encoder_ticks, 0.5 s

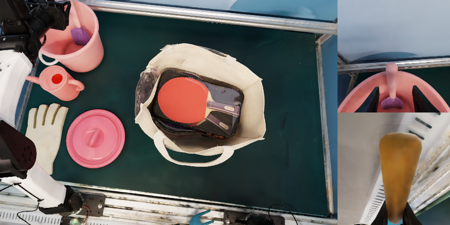R joints 103 101 65 -64 2 -10, -54 -52 40, 7 -17 -98, 92 40 0, 20. L joints 13 117 101 -10 16 7, 599 391 238, 90 -8 -43, -8 -100 0, 49. Camera 150 7 803, 25 2 -97, 11 -99 1
3221,3194,2782,1320,2071,1932,20,2193,3375,3194,1933,2227,2128,49

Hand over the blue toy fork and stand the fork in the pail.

3195,3073,2730,1375,2090,1943,0,2184,3292,3092,1967,2269,2142,50
